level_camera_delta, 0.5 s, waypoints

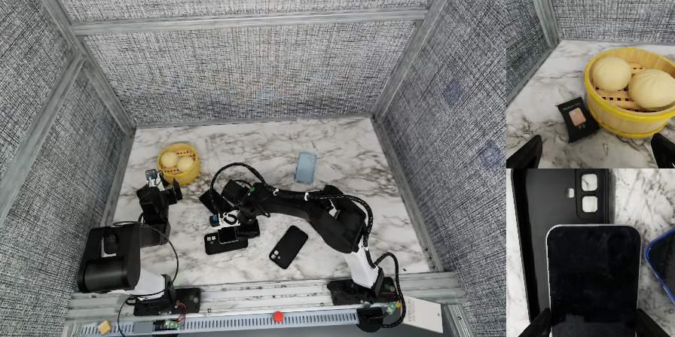R -72 892 332, -30 95 -8, -17 4 99, 71. L -356 822 478, -25 36 90, 97 4 26, 94. Camera 921, -2 83 55, 100 3 0

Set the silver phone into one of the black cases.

R488479493503494504488 L500500500
